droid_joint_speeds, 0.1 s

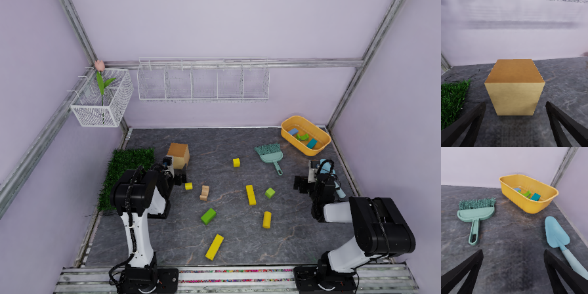R joints -2 90 21 45 2 -3, 384 -327 69, 90 -8 -42, -6 -100 7, 92. L joints -4 119 30 79 5 2, 449 259 66, 98 -14 -17, -15 -99 -1, 92. Camera -126 59 878, 64 -1 -77, -1 -100 0

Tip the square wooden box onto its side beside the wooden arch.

[0.00, 0.00, 0.00, 0.00, 0.00, 0.00, 0.00, 0.00, 0.03, 0.04, 0.00, 0.01, 0.00, 0.00]
